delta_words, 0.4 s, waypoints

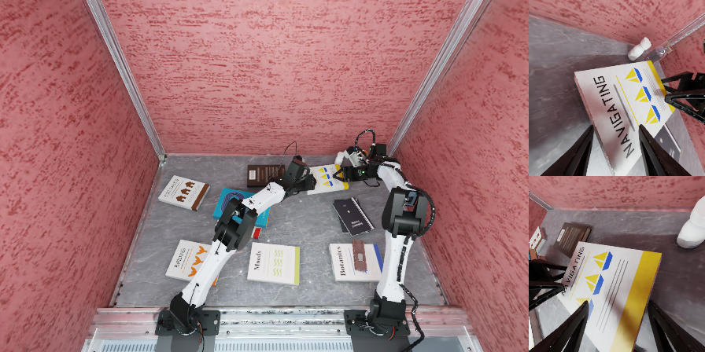R 347 841 695, -60 69 40, 79 43 44, 73. L 203 852 664, 59 60 54, 80 -54 -27, 58. Camera 925, 1 77 63, 100 -1 0

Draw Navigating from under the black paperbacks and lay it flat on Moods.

R left 65 up 94 near 49 tipaway 5 ccw 2 tipleft 5 close 1 L right 9 up 132 near 54 tipaway 8 cw 8 tipright 8 close 1
